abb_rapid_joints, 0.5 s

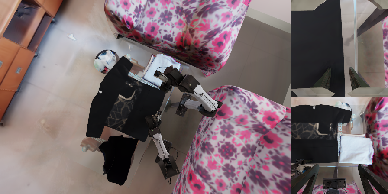R joints -14 76 97 -84 -5 -10, 272 -278 318, 46 -2 -89, -3 -100 0, 92. L joints -43 93 43 -22 19 45, 189 -22 28, 0 -44 -90, -100 2 0, 46. Camera 307 -74 1174, 3 -7 -100, -91 -41 0
T_ROB_R: MoveAbsJ [-13.6,76.5,97.5,-83.8,-5.1,-10.3], vmax, fine, tool0;
T_ROB_R: g_MoveTo 92.2;
T_ROB_L: MoveAbsJ [-43.4,92.8,43.4,-22.5,18.5,44.8], vmax, fine, tool0;
T_ROB_L: g_MoveTo 45.8;

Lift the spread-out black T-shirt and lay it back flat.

T_ROB_L: MoveAbsJ [-43.5,94.5,41.5,-20.2,17.6,43.8], vmax, fine, tool0;
T_ROB_L: g_MoveTo 44.9;
